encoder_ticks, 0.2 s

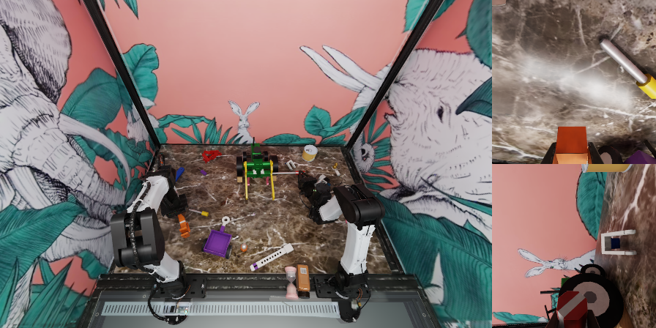R joints 10 118 36 78 -4 90, 470 -215 90, 97 23 -9, -9 0 -100, 17. L joints 10 91 66 -70 4 -13, 247 332 88, -9 -9 -99, 39 -92 5, 21. Camera -118 71 880, 63 -2 -77, 0 -100 2
2157,3395,2456,2932,1999,3075,17,2156,3079,2794,1249,2095,1898,21

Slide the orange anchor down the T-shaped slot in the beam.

2157,3395,2456,2932,1999,3075,0,2070,3016,2804,1295,2089,1801,0
